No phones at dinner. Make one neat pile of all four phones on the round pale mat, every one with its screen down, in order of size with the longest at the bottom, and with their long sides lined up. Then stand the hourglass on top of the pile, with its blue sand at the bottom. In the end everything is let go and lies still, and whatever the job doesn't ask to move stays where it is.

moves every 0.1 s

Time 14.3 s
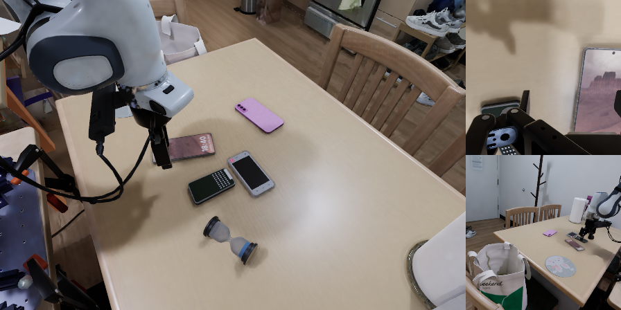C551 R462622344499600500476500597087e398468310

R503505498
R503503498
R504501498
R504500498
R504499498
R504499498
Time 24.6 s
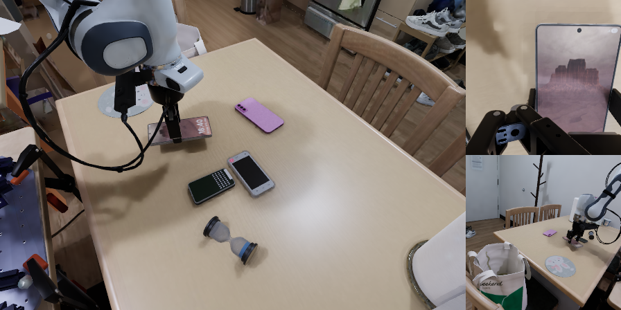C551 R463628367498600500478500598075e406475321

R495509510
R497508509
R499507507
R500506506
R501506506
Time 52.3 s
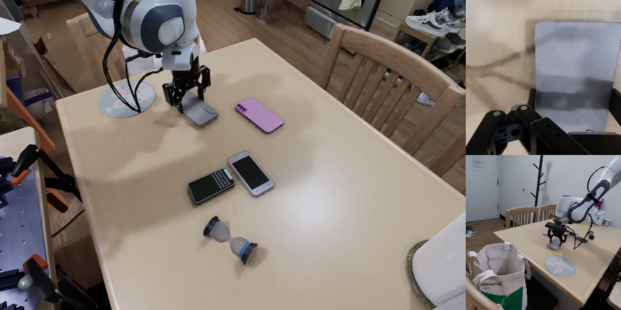C551 R468634401499600501574501568075e418490331

R454472510
R451477509
R449482509
R462485506
R463488507500502498490
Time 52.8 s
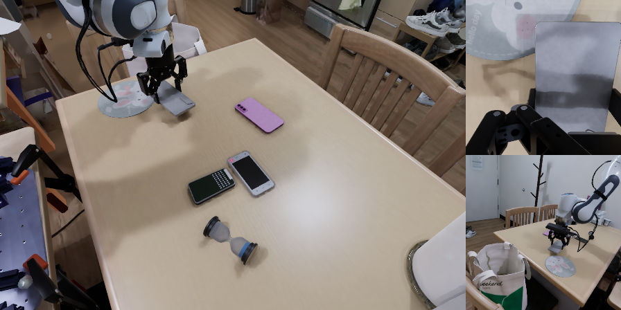C551 R451629405498600499573502569075e411484332

R463489508500503498490
R458490511501503498490
R466490510501502497490
R464491512502502497490
R463492512502502497490
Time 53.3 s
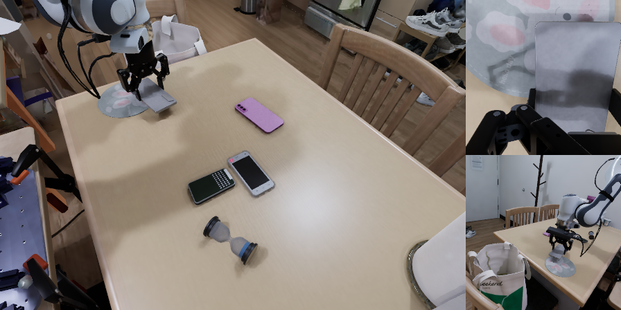C551 R437629408497600498573504568075e406482334

R460493513502502497490
R467493511502501497490
R471493510502501497490
R477493509502501497490
R480494508502501496490
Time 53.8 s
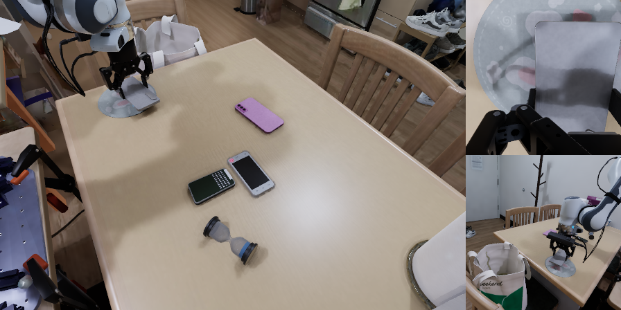C551 R425630411496600498573504568075e402481336

R483494508502501496490
R485494507502501496490
R488493507503501496490
R491493506503501496490
R493493506502501496490
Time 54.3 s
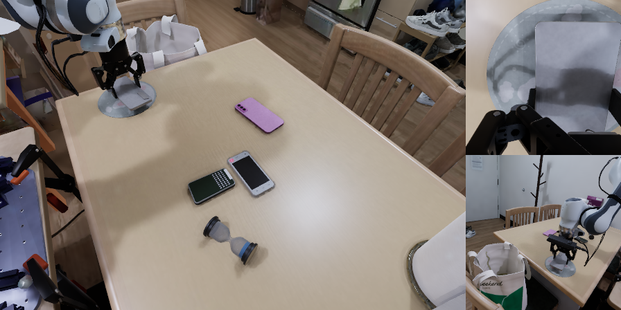C551 R419631413497600498574504567075e400481337

R493493505502501496490
R493493506502501497490
R495493505502500497490
R497493505502500497490
R499493504502501497490
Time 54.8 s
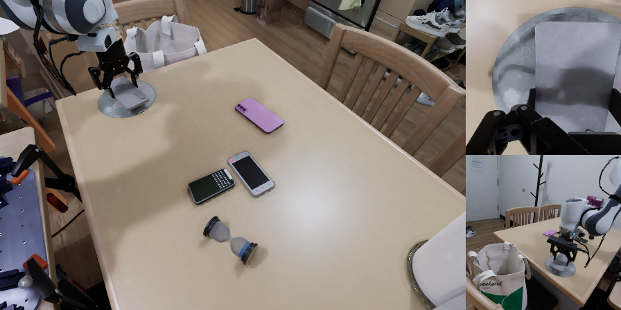C551 R417631413497600498574504568075e399481338

R499493504502501497490
R499493504502501497490
R499493504502501497490
R500493503502500497490
R500494502502500497490
R501496500
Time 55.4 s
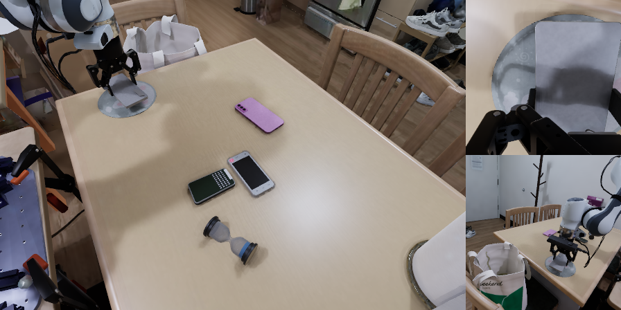C551 R416630415499600500574501567075e398481338

R502498499
R503500498
R502501499
hold
hold
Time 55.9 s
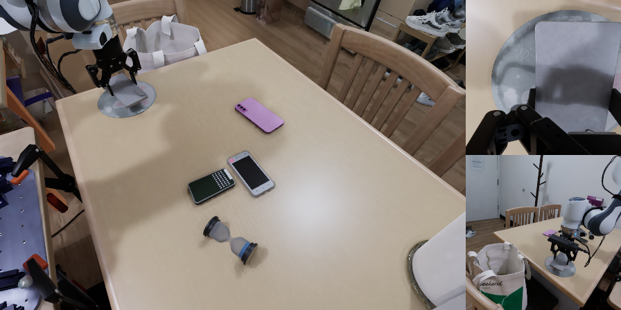C551 R417629414500600500574500567075e397480337

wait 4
R500505501
R499509501
R499512501
R498515501
R498514501
R498514502
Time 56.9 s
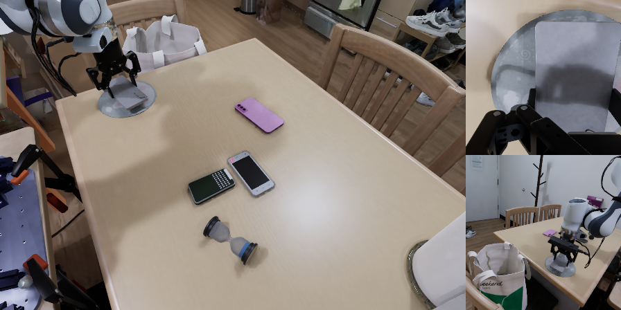C551 R416631414501600500574499567075e398481338

R499514502
R499514503
R500512503
R500510503
R500507504
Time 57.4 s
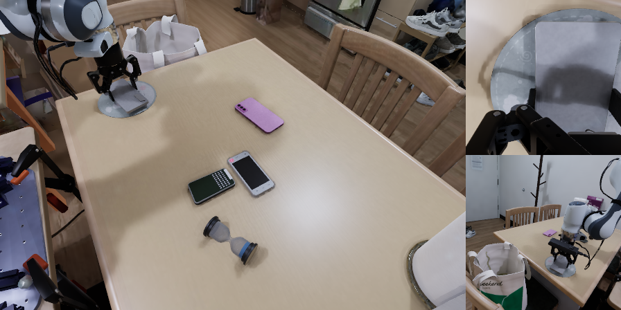C551 R416634413500600500574500567075e398482340

R500506504
R500506504
R500506504
R500505504
R501504504
R501503504
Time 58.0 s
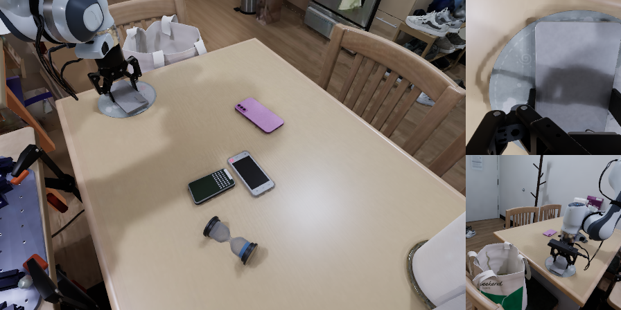C551 R416635414500600500574500567075e399483340

R501501503
hold
hold
hold
hold
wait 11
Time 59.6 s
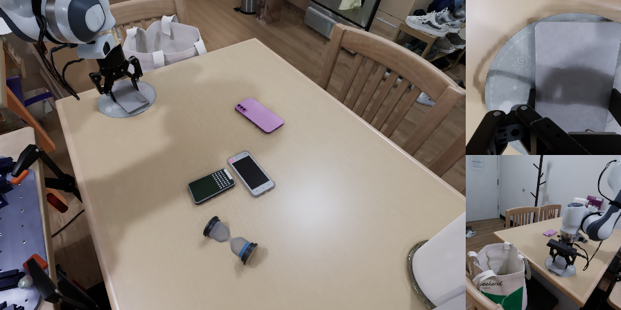C551 R416635415500600500574500567075e399484341

R500499499499500500514
R500499499499500500513
R500499499499500500513
R500499500500500500507
hold
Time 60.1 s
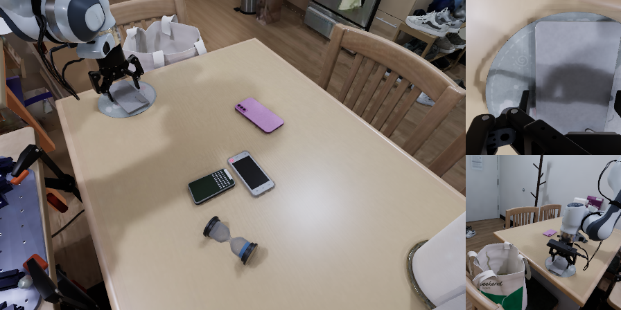C551 R416635414500600500574500567087e399483340

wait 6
R499488499
R500476499
R513472497
R527473493
R534479490
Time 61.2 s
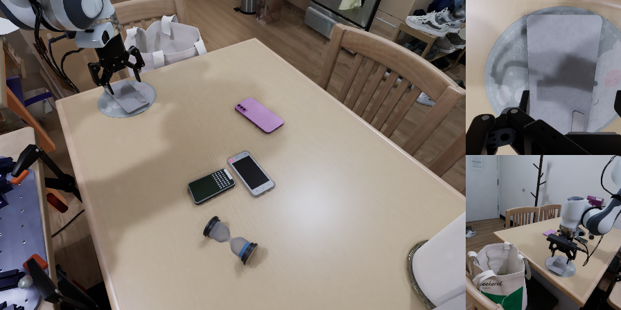C551 R420628414502600499574499567087e398480337

R541486487500501502500
R542491488
R542494491
R543495493501499503500
R544497493501499503500
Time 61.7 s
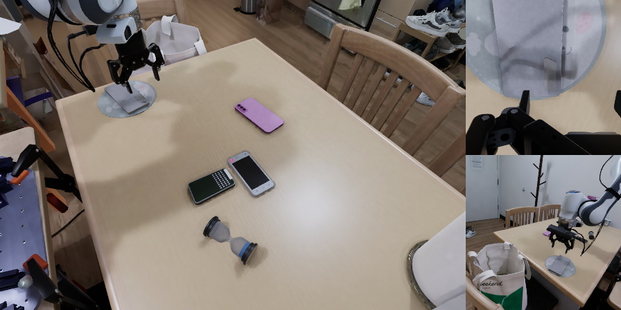C551 R437624409502600499576499566087e402479332

R544498494501499503500
R545500494501500503500
R546503495501500503500
R546505496501499503500
R547507496502499503500
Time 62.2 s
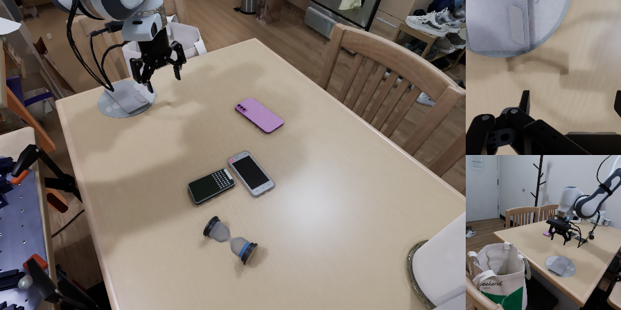C551 R454620405502600498576499565087e406480329

R548509496502499503500
R548509496502499503500
R549509496501500503500
R550509496501500503500
R549510497501499503500
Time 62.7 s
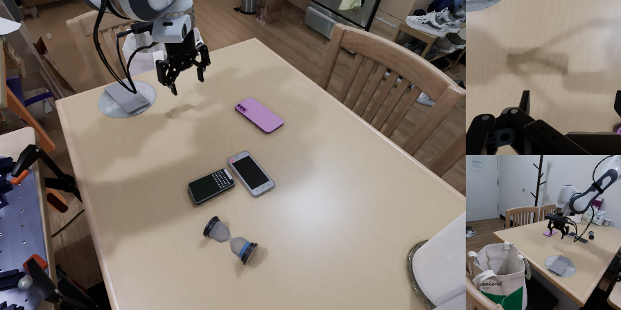C551 R471619401502600498576499565087e412483328

R550510497502499503500
R550511497502499503500
R550512496502500503500
R551512496502500503500
R551513496502499503500e525528506
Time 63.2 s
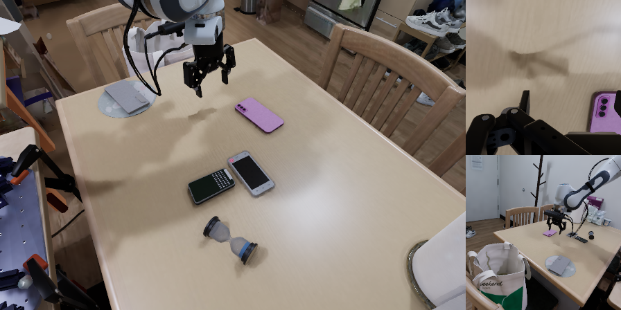C551 R486619398502600498577500564087e418487327

R551513496502499503500e524530506
R551513496502499503500
R551513497
R549514497
R538515499
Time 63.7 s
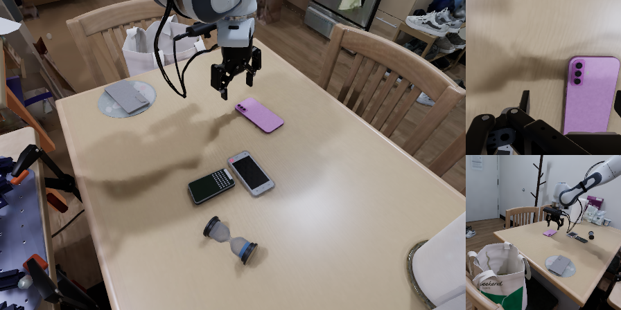C551 R505618394501600498577500564087e425495327

R533516499
R529516500
R527515500
R525514499502500502500
R522514499
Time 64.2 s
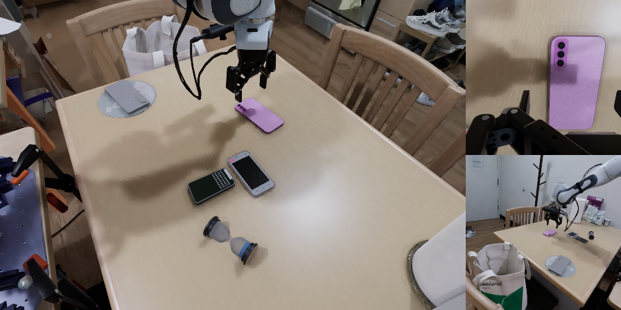C551 R513619393501600498577500563087e429500328

R519514499
R516514499502499502500
R515513499502499502500
R515513499502499502500
R515513499502499502500
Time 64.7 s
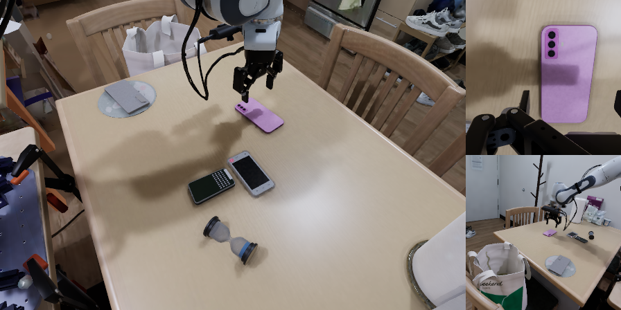C551 R518619392501600498578500563087e430503328

R512513499502499502500
R509514499502499502500
R507514499502499502500
R505513499502499502500
R505513499502499502500
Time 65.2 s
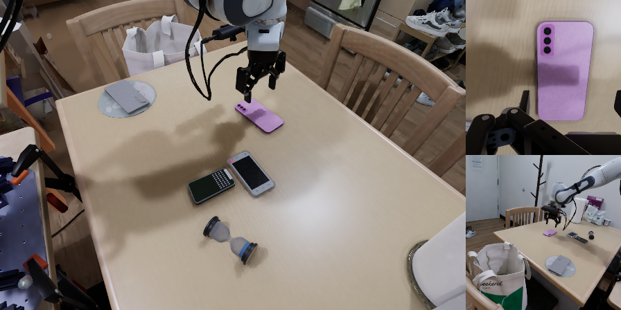C551 R519620392501600498578500563087e431505328

R505513499502499502500
R505512499
R504509499
R503504501
R501500502
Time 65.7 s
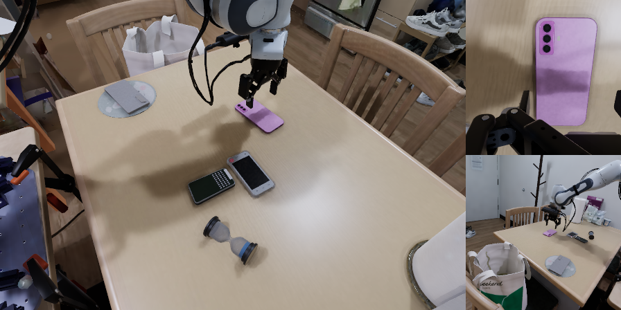C551 R520623392499600500577501564087e433507328

R500498502
R499497501
R498498501
R498499501
R497499501
R498499500
R498499500
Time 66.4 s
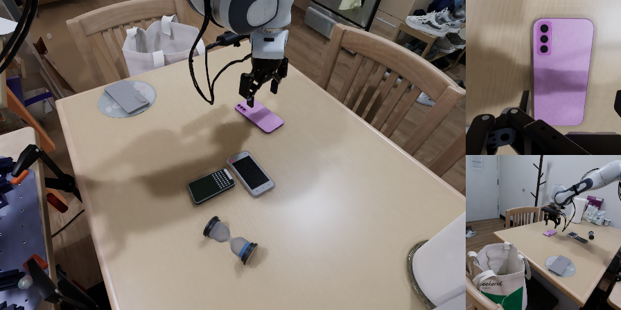C551 R521623392500600500577500564087e433508328

R498499500
R498499499
R498499499
R499499499
R499499499
R499499499
R499499499
R499499499
R497509497
R495518496
R496520497
R499522498
R502522499
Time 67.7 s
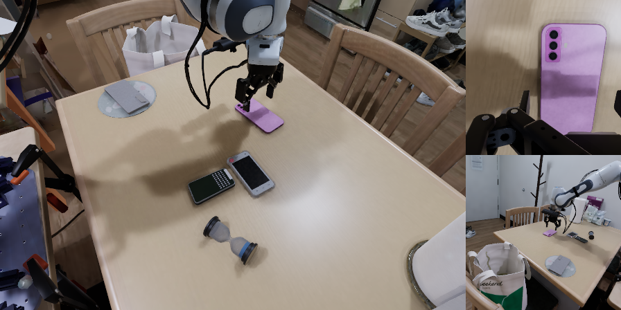C551 R518626392499600500577501564087e433508328

R505521499
R506521499
R507520500
R507518500
R507518501
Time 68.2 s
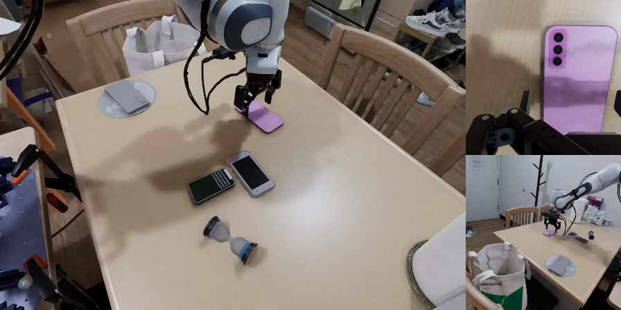C551 R517632391498600500577501564087e434510329

R508517501
R508516501
R509514501
R509511501
R509509501
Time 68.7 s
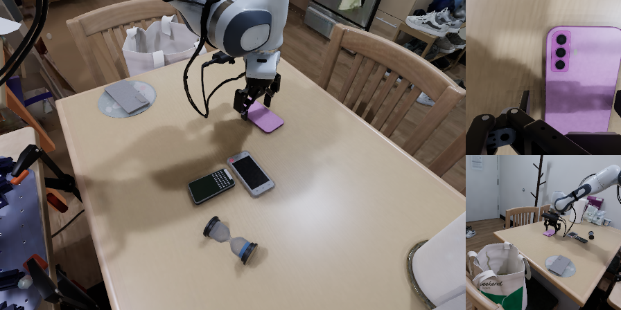C551 R517634391498600500577502564087e434511329

R509508502
R509507502
R509508502
R509507501
R507506501
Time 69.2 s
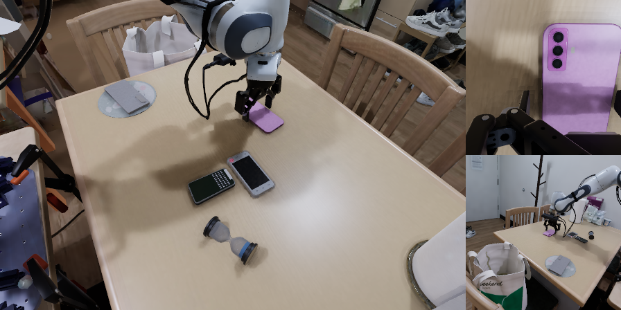C551 R518636391499600500577501564087e435512329

R505503501
R503501502
R502499501
hold
R499499499
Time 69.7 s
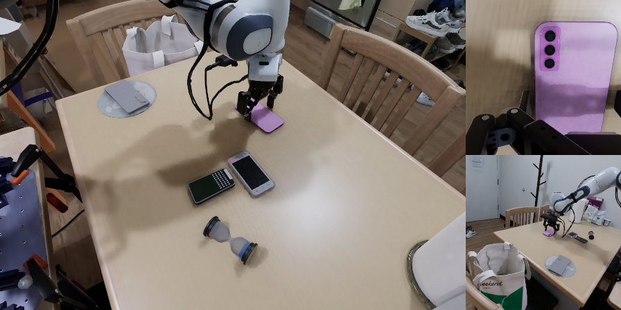C551 R519636392500600500577500564087e435514330

R499499498
R498500498
R498499498
R498499498
R498499499
R498499499
R498499499
R498499499
R498499499
R498499499
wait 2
R499499499500499501460
R499499499500499501460
R499499500500499500460
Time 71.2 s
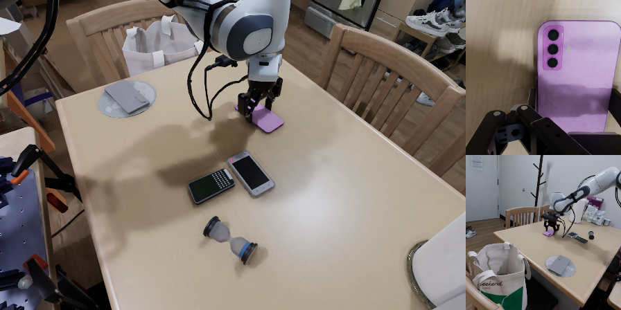C551 R519637391500600499577501563075e435514330

R500499500500499500460
R500499500500499500460
R500499501501499500460
R500499501501499500460
hold
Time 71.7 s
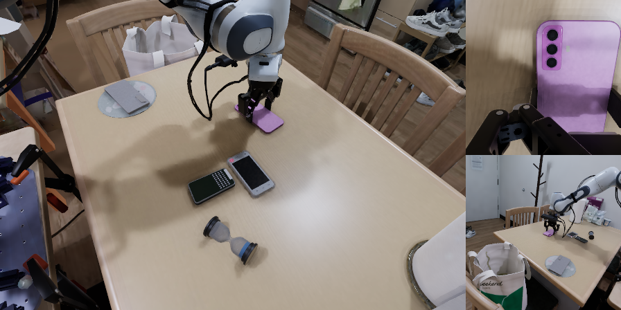C551 R519636391500600499577501564072e435514330

hold
hold
hold
R500491501
R500482501
